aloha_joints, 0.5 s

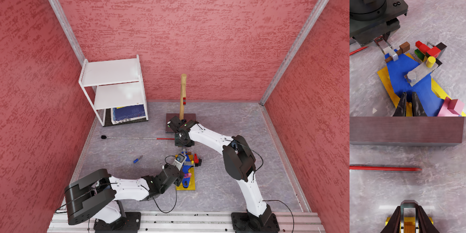R joints 44 128 105 -54 13 41, 376 3 58, 31 -2 -95, 2 -100 2, 24. L joints -61 83 24 23 -21 -13, 226 24 78, 69 -49 -54, -58 -81 -1, 8. Camera -116 57 901, 63 0 -77, 1 -100 1
[-1.064, 1.441, 0.425, 0.404, -0.371, -0.234, 0.09, 0.767, 2.237, 1.827, -0.938, 0.220, 0.712, 0.27]

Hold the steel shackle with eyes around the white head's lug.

[-1.067, 1.458, 0.423, 0.406, -0.373, -0.232, 0.09, 0.773, 2.212, 1.796, -0.927, 0.214, 0.716, 0.15]
